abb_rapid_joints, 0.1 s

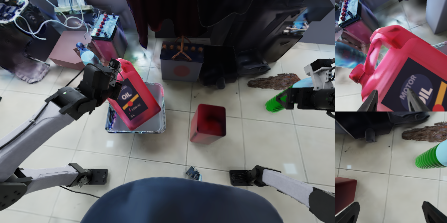R joints -13 76 99 -83 -5 -11, 279 -442 320, 48 0 -88, -1 -100 0, 92. L joints -33 87 79 -38 -26 3, 389 241 253, 76 4 -65, -26 -89 -36, 44. Camera 53 -2 749, 37 1 -93, 1 -100 -1
T_ROB_R: MoveAbsJ [-13.0,76.3,98.8,-83.5,-5.4,-10.7], vmax, fine, tool0;
T_ROB_R: g_MoveTo 92.0;
T_ROB_L: MoveAbsJ [-32.7,86.5,78.6,-38.2,-25.9,2.8], vmax, fine, tool0;
T_ROB_L: g_MoveTo 43.5;

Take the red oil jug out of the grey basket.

T_ROB_L: MoveAbsJ [-26.6,93.7,91.3,-48.9,-18.4,15.8], vmax, fine, tool0;
T_ROB_L: g_MoveTo 43.6;
